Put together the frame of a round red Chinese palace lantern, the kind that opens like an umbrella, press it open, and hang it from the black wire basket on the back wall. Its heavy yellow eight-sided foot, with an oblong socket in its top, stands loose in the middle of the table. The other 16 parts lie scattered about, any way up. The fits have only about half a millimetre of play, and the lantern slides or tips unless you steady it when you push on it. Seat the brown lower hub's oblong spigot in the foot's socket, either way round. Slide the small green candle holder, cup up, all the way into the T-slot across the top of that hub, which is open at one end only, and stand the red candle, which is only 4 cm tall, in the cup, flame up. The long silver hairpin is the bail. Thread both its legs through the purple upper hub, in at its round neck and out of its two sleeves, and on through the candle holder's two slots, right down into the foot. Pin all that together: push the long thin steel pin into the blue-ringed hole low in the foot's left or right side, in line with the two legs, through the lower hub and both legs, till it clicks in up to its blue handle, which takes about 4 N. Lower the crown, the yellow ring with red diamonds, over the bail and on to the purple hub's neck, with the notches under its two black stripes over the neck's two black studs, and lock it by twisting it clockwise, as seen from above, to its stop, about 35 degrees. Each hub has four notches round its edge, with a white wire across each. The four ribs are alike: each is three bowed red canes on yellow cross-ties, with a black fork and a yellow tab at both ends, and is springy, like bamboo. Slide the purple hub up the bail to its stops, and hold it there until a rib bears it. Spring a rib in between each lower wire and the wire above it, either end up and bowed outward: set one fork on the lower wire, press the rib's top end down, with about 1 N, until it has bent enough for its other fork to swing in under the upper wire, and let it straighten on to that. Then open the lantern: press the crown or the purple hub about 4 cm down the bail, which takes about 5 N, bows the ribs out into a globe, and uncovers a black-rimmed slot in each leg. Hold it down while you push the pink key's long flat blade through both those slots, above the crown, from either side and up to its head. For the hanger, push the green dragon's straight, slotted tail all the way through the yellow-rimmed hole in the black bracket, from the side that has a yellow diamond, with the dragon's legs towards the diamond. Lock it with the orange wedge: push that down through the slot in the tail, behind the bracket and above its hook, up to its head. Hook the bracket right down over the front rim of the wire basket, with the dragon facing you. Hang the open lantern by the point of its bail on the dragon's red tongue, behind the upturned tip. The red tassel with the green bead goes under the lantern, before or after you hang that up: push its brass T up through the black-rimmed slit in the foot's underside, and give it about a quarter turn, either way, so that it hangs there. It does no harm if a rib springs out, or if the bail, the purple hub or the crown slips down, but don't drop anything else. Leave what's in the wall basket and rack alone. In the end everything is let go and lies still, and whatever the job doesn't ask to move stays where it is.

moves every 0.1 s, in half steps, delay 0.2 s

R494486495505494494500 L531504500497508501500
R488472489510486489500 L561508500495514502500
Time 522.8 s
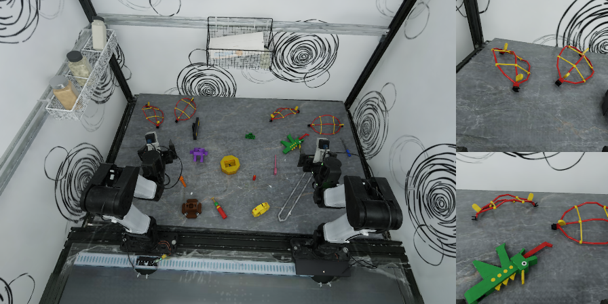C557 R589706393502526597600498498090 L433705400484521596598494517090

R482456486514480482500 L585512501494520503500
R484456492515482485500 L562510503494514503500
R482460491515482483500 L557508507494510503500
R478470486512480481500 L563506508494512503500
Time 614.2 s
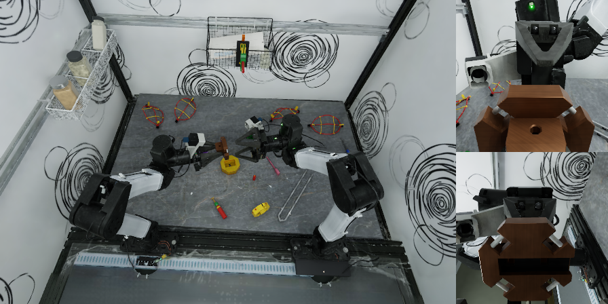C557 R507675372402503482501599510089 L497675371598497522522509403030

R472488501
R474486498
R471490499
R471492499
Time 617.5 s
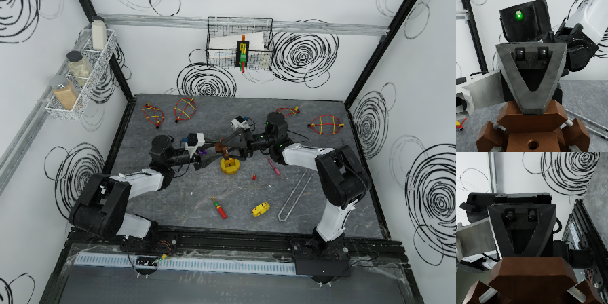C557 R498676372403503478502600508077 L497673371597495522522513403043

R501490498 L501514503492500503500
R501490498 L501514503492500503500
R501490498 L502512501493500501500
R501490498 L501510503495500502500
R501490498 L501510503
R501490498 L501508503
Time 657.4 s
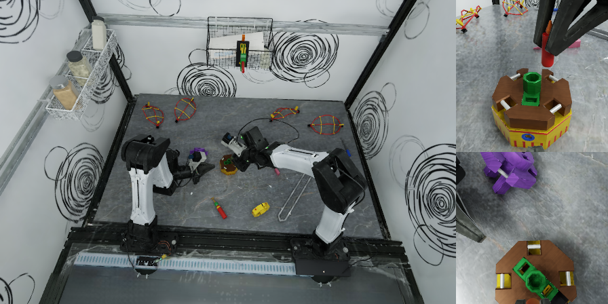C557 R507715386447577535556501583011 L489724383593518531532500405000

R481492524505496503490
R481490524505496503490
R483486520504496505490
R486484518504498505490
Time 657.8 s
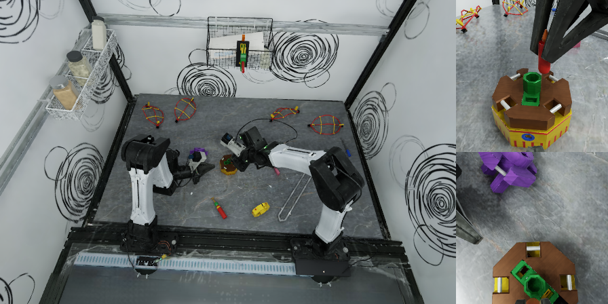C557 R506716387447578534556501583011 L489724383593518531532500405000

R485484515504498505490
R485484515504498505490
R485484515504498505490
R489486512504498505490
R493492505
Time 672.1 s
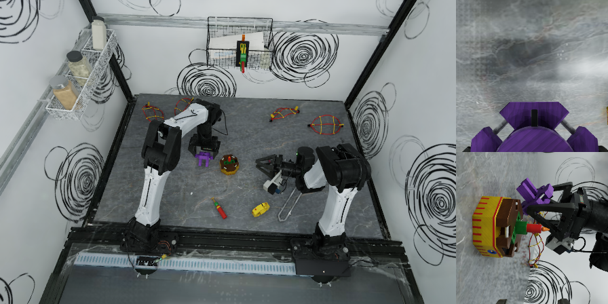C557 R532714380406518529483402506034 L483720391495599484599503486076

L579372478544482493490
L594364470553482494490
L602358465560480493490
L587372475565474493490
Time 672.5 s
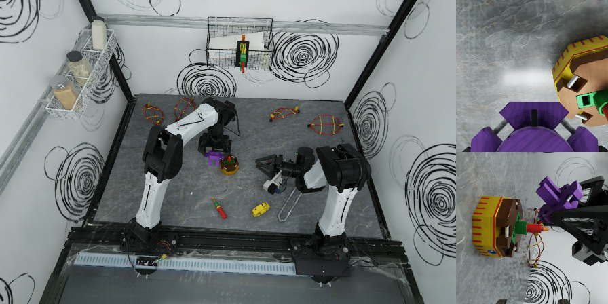C557 R532714380406518529483402506034 L494709385494600494599506491076

L572386488567470492490
L539410507555472490490
L532416517558472487490
L538416518564474486490
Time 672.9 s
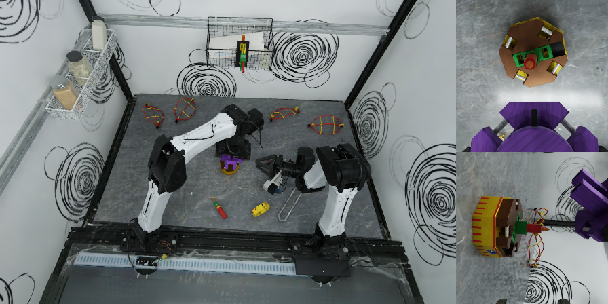C557 R532714380406518529483402506034 L508700376490598514599510497076

L532428526573472486490
L529444526575476485490
L502474544572476483490
L487488565567476479490
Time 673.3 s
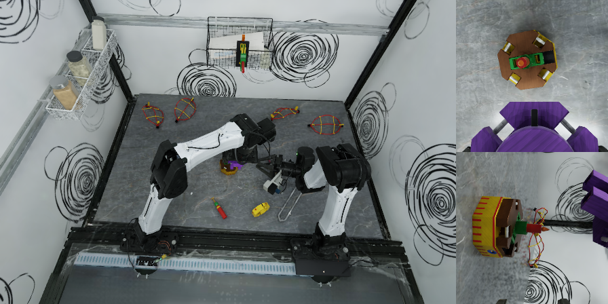C557 R532714380406518529483402506034 L512699374485593533599514507076

L482486574564478477490
L499462572557482473490
L508456567549486471490
L513454558543490473490
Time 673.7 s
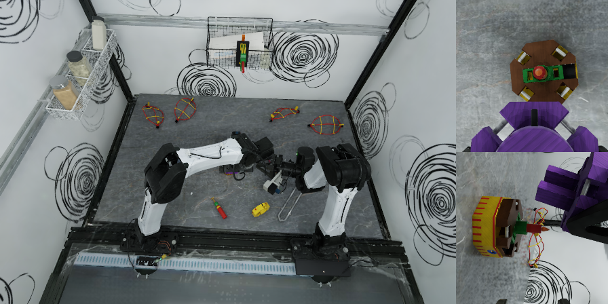C557 R532714380406518529483402506034 L506709376479586547598516515076

L506460550538492475490
L506460546534492477490
L508454545532492478490
L511448544532494478490
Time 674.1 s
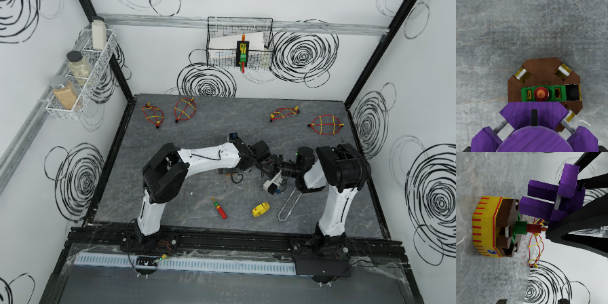C557 R532714380406518529483402506034 L505713379480583552598513518076

L508448540531494480490
L506454537530494482490
L504458536527494482490
L504458536526494484490
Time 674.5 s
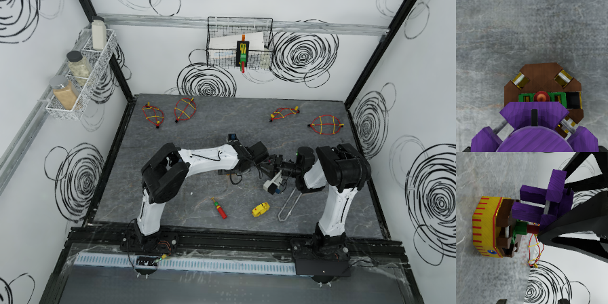C557 R532714380406518529483402506034 L505714380482582555598509519076

L503458533523496485490
L504456531521496486490
L503456529521496486490
L503456529518496487490
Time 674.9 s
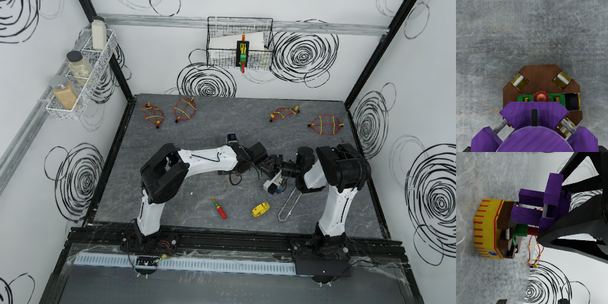C557 R532714380406518529483402506035 L505714381482580557598508520076

L503456529518496487490
L504458527518496487490
L506460523517496489490
L508466515515498492490
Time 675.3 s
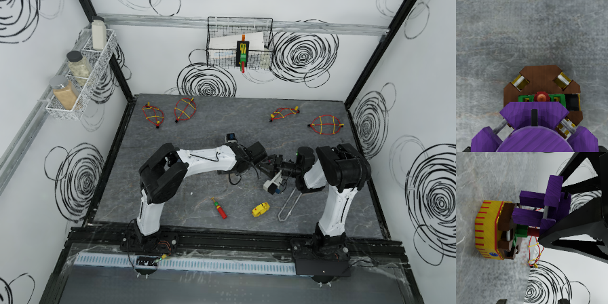C557 R532714380406518529483402506035 L504713383483579558598505521076

L507482508509500496490
L504496500
L504502497
L503504495
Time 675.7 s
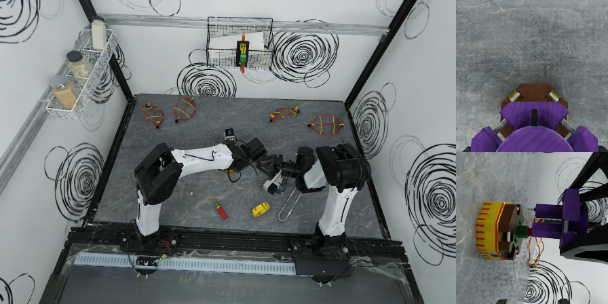C557 R532714380406518529483402506035 L505708386486575564597500522076

L501504494
L501504494
L501504494
L500504496
L500504496
L499504497
L499504497
L499508502
L499510506
L502514510
L502516514500498500490
L501518516
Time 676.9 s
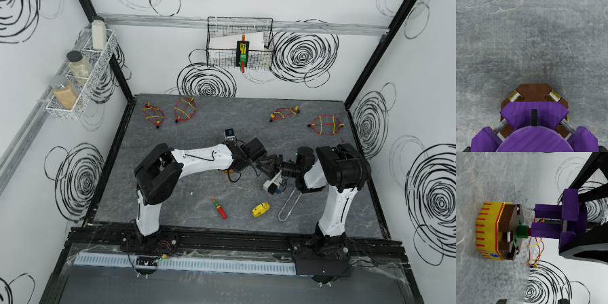C557 R532714380406518529483402506035 L505709385485576564598501521076

L501522516
L503522513
L502524510
L501524507
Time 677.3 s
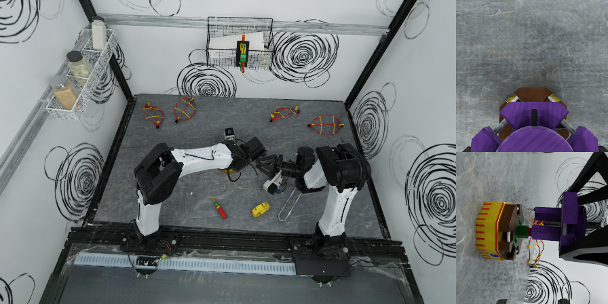C557 R532714380406518529483402506035 L505709387486575564598499522076

L501524507
L501524507
L501524507
L499520506
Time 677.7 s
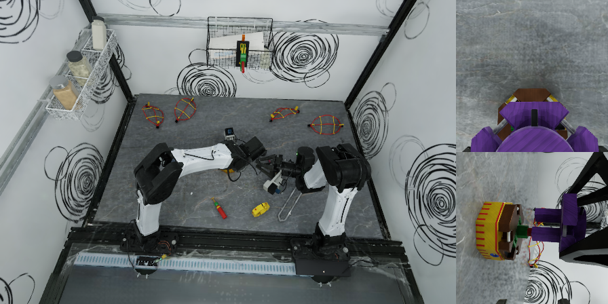C557 R532714380406518529483402506035 L505709387486575565598499522076

L500512504
hold
hold
hold
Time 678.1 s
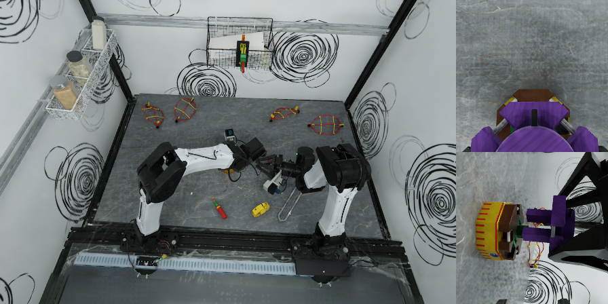C557 R532714380406518529483402506035 L505712388485575564597500523076

hold
L497500505
L494502511
L493500517
L497502519
L500502518
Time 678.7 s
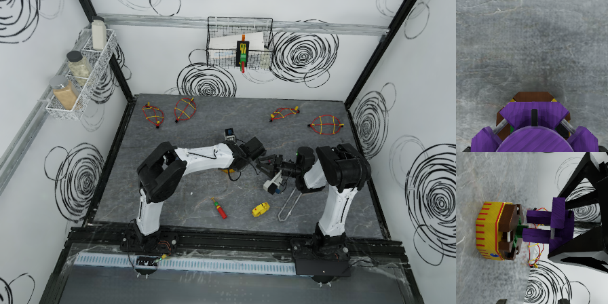C557 R532714380406518529483402506035 L504712389484575564597501523076

L500500518
L500500513
L502504510
L502504505
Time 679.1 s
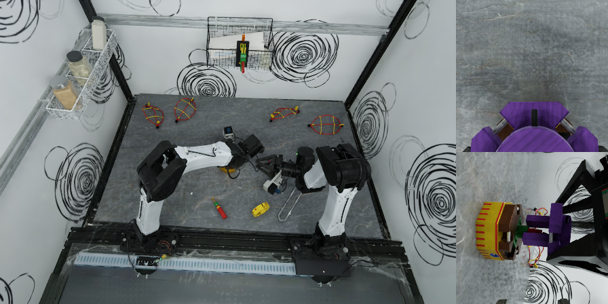C557 R532714380406518529483402506035 L504713391485575564597500523076

L503502504
L501502503
L501504503
hold
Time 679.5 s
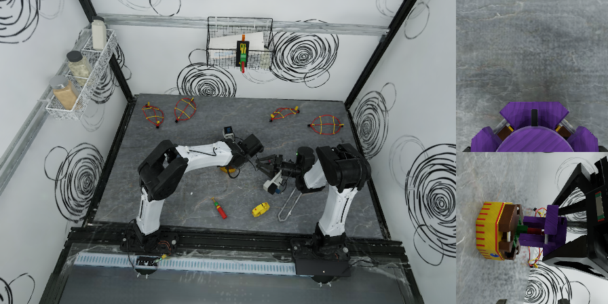C557 R532714380406518529483402506035 L504714392485575564597501523076

hold
hold
hold
hold
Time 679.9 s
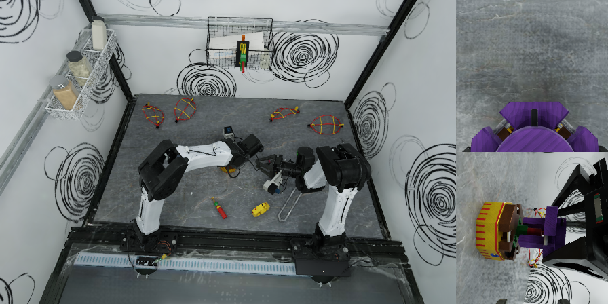C557 R532714380406518529483402506035 L504714392485575564597500523076

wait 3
L501506498
L504510497
L504510497
L504506497
L504504497
L504504497
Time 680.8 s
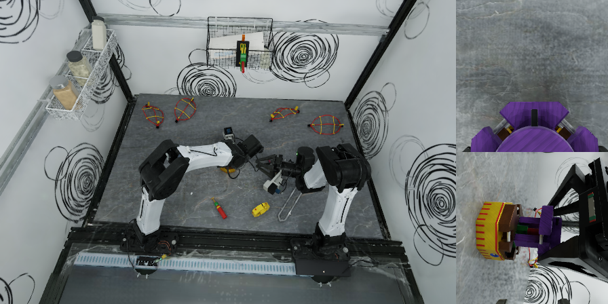C557 R532714380406518529483402506035 L504715392485576564597501523076

L504504497
L502504496
L502502496
L501502498500500500514
L501502498500500500514
L498502499500500500513
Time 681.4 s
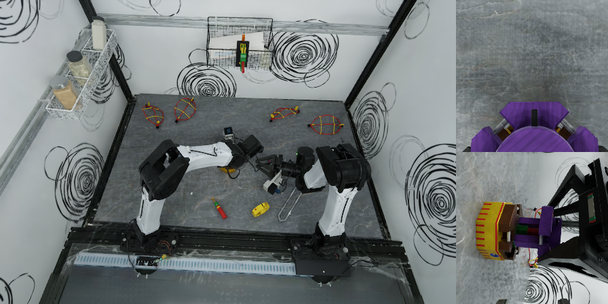C557 R532714380406518529483402506035 L504715392485575564597500523076

L498500499
L500496500
L502494501
L502494501
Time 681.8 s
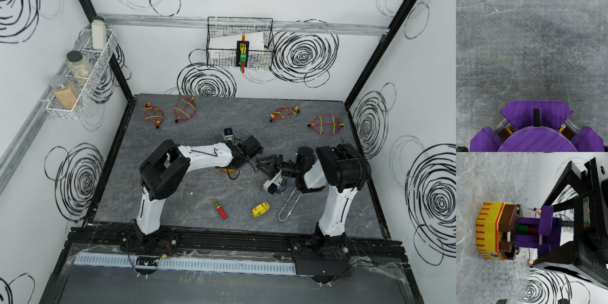C557 R532714380406518529483402506035 L504716392485576564597501523089

L502494501
L502494501
L502494501
L500494500
L502494501
L502494501
L502494501
L500494500
L500496500
L500496500
L500496500
L500496500
L499482488
L499468475
L501454464
L501442458
R493486478496504491529 L498438456505508498500
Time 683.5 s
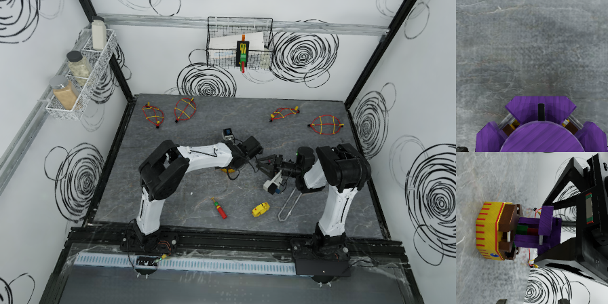C557 R532714380406518529483402506035 L503714389484576563597501523089

R488472458492508480529 L492440455508512497500
R489464443489512469516 L475462469515524497500
R491478435484512462500 L464488483520532497500
R503510434472518454500 L463504497524540497500
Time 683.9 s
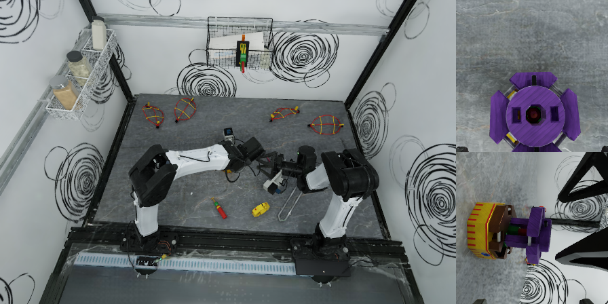C557 R530705376407521532479402502063 L504705383492575566598496517089

R512534430464522448500 L482500509529546492500
R520544427462524442500 L492492516531550487500
R528542429462524440500 L499484515533552483500
R538536436465526437500 L504482513533554483500
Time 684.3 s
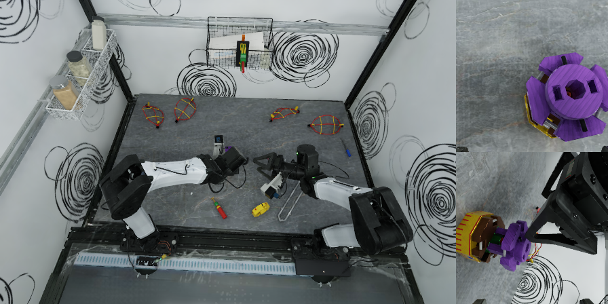C557 R529699366415538536462408509063 L494708379505569572600495498089

R543534439468526436500 L505478512534556482500
R552538439469526434500 L506478510534558482500
R558540440469528434500 L505476507534560482500
R563536443471528435500 L507472504537560481500
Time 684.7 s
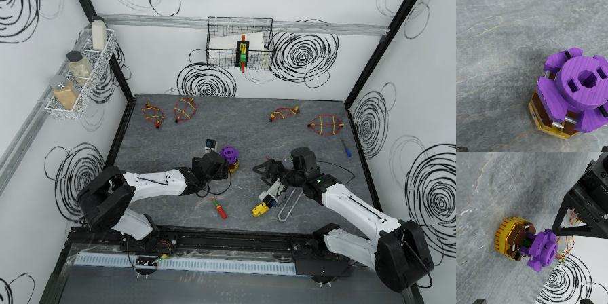C557 R531698357431562538442422522063 L489710380525560576597491476089

R566530442474528437500 L509468500539562482500
R569528446477528436500 L509468496541564483500
R572526447479528437500 L508464493541564483500
R578528453481528436500 L506464488543566482500
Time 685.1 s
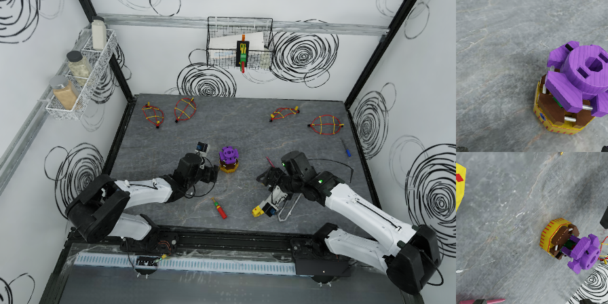C557 R536700348454582535426443535063 L484712380545551574588489455089

R582532455481528436500 L507468483543568482500
R586536459483526437500 L507474479541568485500
R585534465485522443500 L508474475540564487500
R574526475488518453500 L514468473538556488500
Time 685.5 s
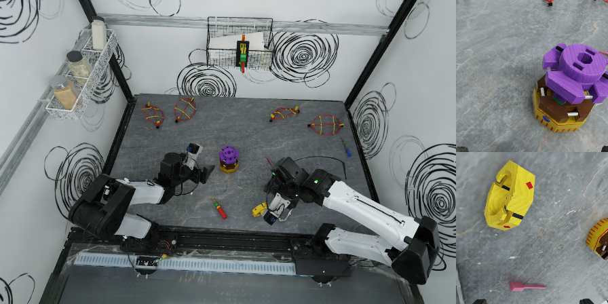C557 R544703341481593530418468547063 L480712381564539566575488435089

R564522481491514461500 L515470472535548489500
R552516486494510468500 L513476471530542491500
R545516487494508472500 L508482475526534493500
R540516487493506474500 L506486476521530495500
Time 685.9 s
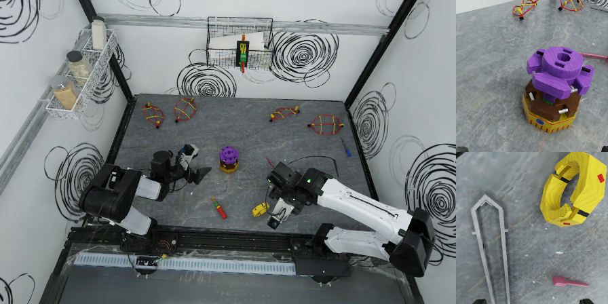C557 R552707338499596526418484555063 L479710381577529557561492421089

R536516487494504477500 L505486478521526495500
R536516487494502477500 L503488481518522496500
R533516488493502478500 L504490484515520497500
R534518486493500478500 L503490486515518497500
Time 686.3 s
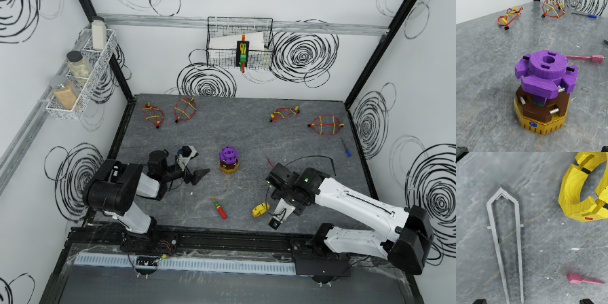C557 R555708338505597525419489558063 L479710379582524551554495416089

R534520486491502478500 L502490488515518497500
R532518485493500478500 L501492489514514498500
R530516486494500481500 L503490490513512497500
R527514487493500483500 L506488492513510497500
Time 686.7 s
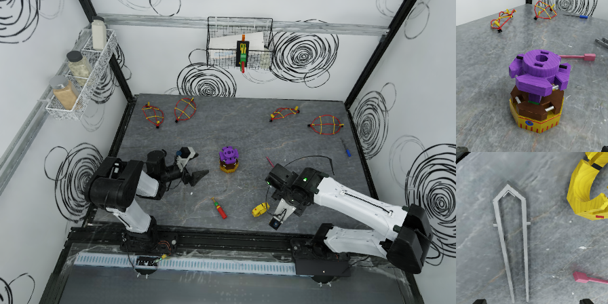C557 R556709337509597524420493559063 L478710378585523548550496413089

R527512487495498484500 L505488494513510497500
R524512488495498484500 L503490495510508498500
R524512488495498484500 L503490495510508498500
R520510488494498486500 L502492496510506498500
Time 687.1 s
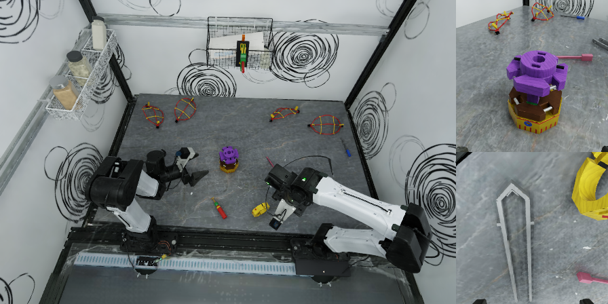C557 R557709337511596524420494560063 L479710378586522547548497413089

R514506491496498491500 L502494496507504499500
R509502496
hold
hold
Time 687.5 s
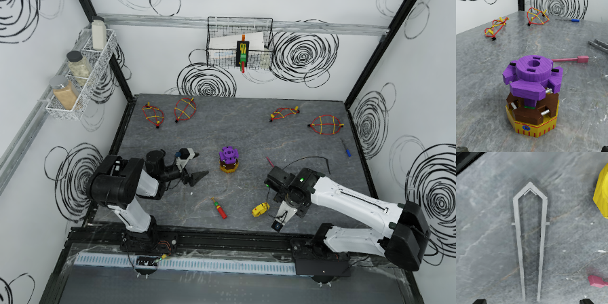C557 R559710336516596522420500559063 L479708378587519545546500411089

hold
hold
R503528508492500507500
R506558514485500512500
R502566517483500516500
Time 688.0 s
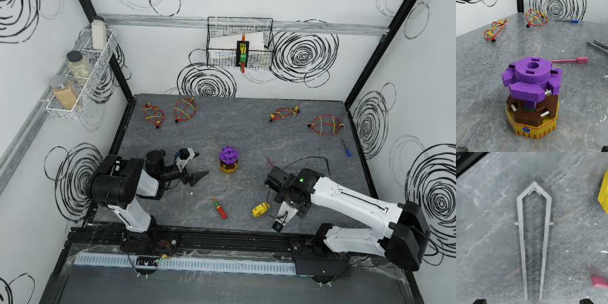C557 R560711336517596521419501559063 L479708378587519545546501411089

R486558518485494519500
R474546520491492522500
R476542519491492522500
R479542518492494520500
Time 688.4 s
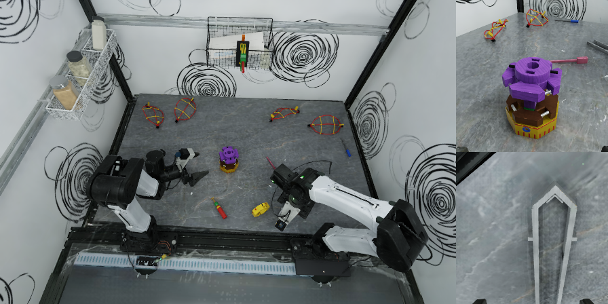C557 R564721337515598512421505561063 L479708378587519545546501411089

R480540517493496519500
R480538517493496517500
R481524515496496516500
R482520513500496513500
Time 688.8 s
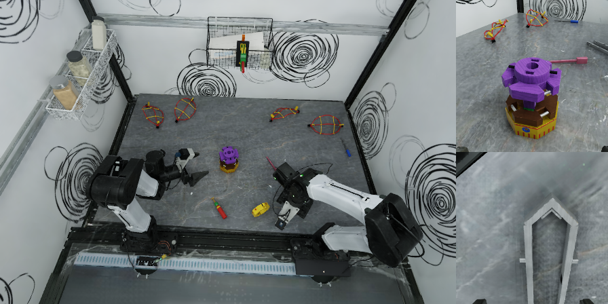C557 R564728338511599506420505560063 L479708377587519545546501411089

R481518510500496513500
R485516508499498511500
R487518507500500509500
R487518507500500509500
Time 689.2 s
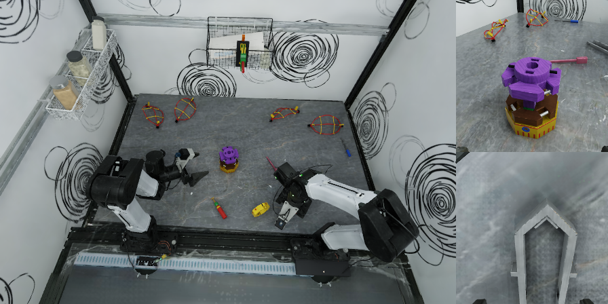C557 R564731339508600505420504559063 L479708377587519545546501411089

R487516507498500508500
R487516507498500508500
R486518509500500509500
R487516507501500507500
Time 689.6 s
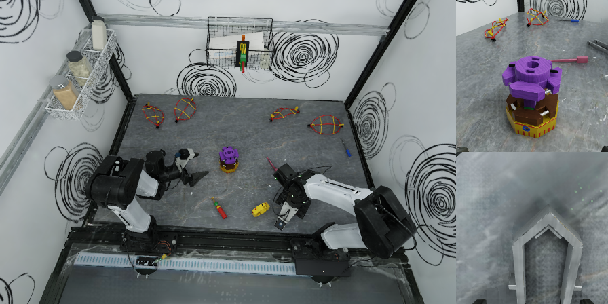C557 R564733339508600505420504559063 L479708377587519545546501411089

R488510505501500507500
R487504507501500507500
R488502505501500507500
R489502503501500507500
